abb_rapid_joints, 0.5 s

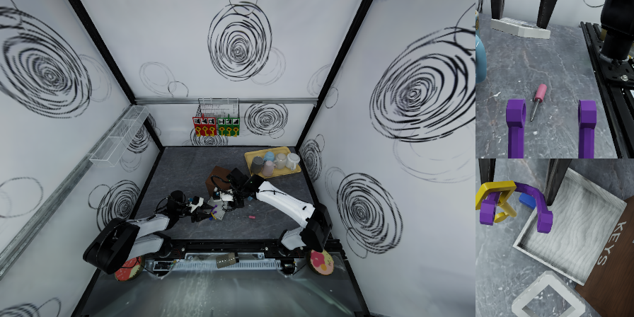R joints 49 83 71 -55 -17 -45, 181 -20 183, 4 48 -88, 99 11 10, 27. L joints -20 71 9 36 69 17, 154 77 130, -3 -99 -15, -99 1 14, 40. Camera -121 -57 892, 64 -1 -77, -1 -100 1
T_ROB_R: MoveAbsJ [48.7,82.8,71.3,-54.9,-17.2,-45.4], vmax, fine, tool0;
T_ROB_R: g_MoveTo 27.1;
T_ROB_L: MoveAbsJ [-20.4,71.2,9.0,35.8,68.9,16.9], vmax, fine, tool0;
T_ROB_L: g_MoveTo 39.7;

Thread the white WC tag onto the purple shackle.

T_ROB_R: MoveAbsJ [36.8,74.2,67.4,-59.9,-29.1,-72.1], vmax, fine, tool0;
T_ROB_R: g_MoveTo 16.1;
T_ROB_L: MoveAbsJ [-37.2,79.1,18.5,42.9,58.5,13.0], vmax, fine, tool0;
T_ROB_L: g_MoveTo 28.4;
